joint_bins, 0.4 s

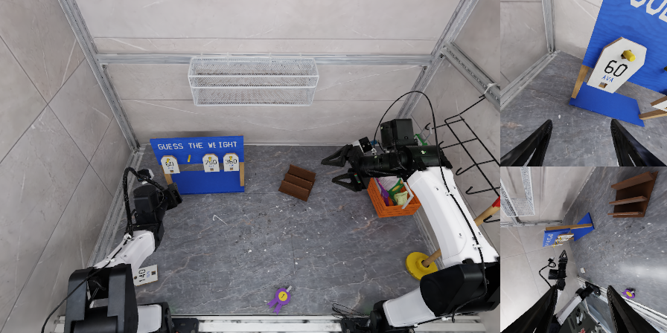R joints 4 87 94 -63 -42 45, 347 -170 314, 37 71 -61, -29 -53 -80, 64. L joints 6 76 33 16 0 -17, 394 349 150, 89 9 -45, 24 -93 27, 77. Camera -121 65 891, 64 -1 -77, -1 -100 1

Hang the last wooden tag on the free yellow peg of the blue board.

128 128 128 128 128 128 179 134 124 137 79 125 88 215
